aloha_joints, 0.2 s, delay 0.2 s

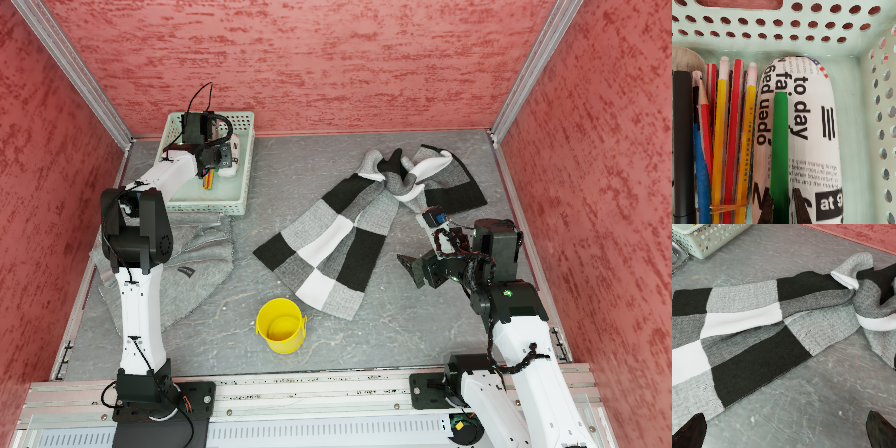R joints 0 45 36 -32 -27 -21, 253 -227 192, 67 46 -58, 56 -83 0, 93. L joints -5 140 114 -22 -4 -4, 627 259 59, 66 1 -75, 0 -100 -1, 10. Camera -83 -43 868, 51 -2 -86, -4 -100 0
[-0.087, 2.449, 1.982, -0.385, -0.065, -0.062, 0.11, 0.008, 0.781, 0.629, -0.551, -0.474, -0.371, 0.99]

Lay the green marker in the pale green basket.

[-0.078, 2.477, 2.002, -0.318, -0.045, -0.047, 0.04, 0.008, 0.781, 0.629, -0.551, -0.474, -0.371, 0.99]
